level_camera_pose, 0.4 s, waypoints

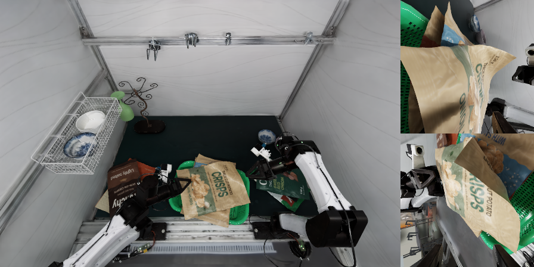R 213 634 297, -82 57 -8, 55 81 21, 50. L -63 703 292, 80 33 49, 44 -89 -13, 49. Camera 885, 0 77 64, 100 0 0
R553659324418557492555581521050 L484676323580533549544411487049

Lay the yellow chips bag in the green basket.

R553659324419558492555581521051 L473677317572550548559419495049
